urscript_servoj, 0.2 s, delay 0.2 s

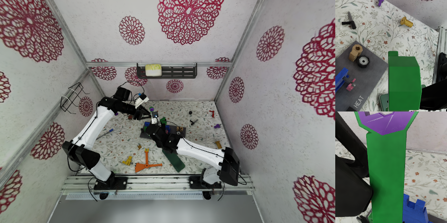R joints 62 84 70 -14 40 25, 288 24 293, 89 30 -34, 29 -95 -8, 18. L joints -20 96 107 -66 51 23, 313 50 334, 6 -85 -53, -88 -29 38, 31. Camera -118 -61 887, 64 -1 -77, -1 -100 0
servoj([1.0874, 1.4580, 1.2186, -0.2505, 0.6979, 0.4339]) # right
rq_move(203) # right
servoj([-0.3422, 1.6758, 1.8667, -1.1479, 0.8826, 0.3965]) # left
rq_move(163) # left

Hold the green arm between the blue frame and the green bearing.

servoj([1.0876, 1.4548, 1.2198, -0.2520, 0.6979, 0.4373]) # right
rq_move(255) # right
servoj([-0.3863, 1.6512, 1.8054, -1.0479, 0.8324, 0.3311]) # left
rq_move(166) # left
